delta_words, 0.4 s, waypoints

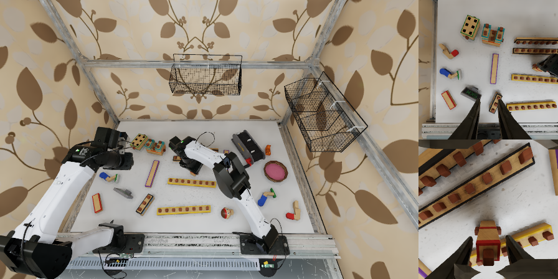R -84 815 456, 10 98 15, 86 0 -50, 57. L -347 633 384, 1 89 46, 100 0 -2, 31. Camera 867, 0 78 63, 100 0 0

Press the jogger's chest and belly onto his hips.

R left 1 down 4 away 1 ccw 1 close 41 L right 0 close 1
